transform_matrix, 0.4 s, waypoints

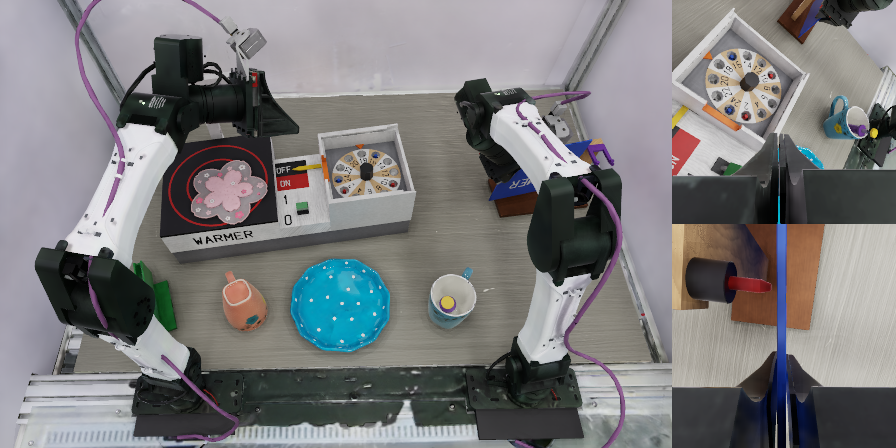R 391 -322 133, 19 -64 -75, -97 -23 -6, 3. L 367 96 330, 37 -86 -36, -71 -51 48, 0. Camera -193 7 938, 51 2 -86, -1 -100 -3
right matrix: 0.134 -0.973 0.190 0.391 -0.739 -0.225 -0.635 -0.322 0.660 -0.055 -0.749 0.133; gripper: 0.003
left matrix: 0.595 -0.714 0.370 0.367 -0.077 -0.508 -0.858 0.096 0.800 0.482 -0.357 0.330; gripper: 0.000

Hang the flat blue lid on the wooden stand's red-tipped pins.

right matrix: 0.102 -0.991 0.088 0.380 -0.733 -0.135 -0.666 -0.326 0.672 0.003 -0.740 0.133; gripper: 0.000
left matrix: 0.593 -0.716 0.369 0.367 -0.077 -0.507 -0.859 0.096 0.802 0.481 -0.355 0.330
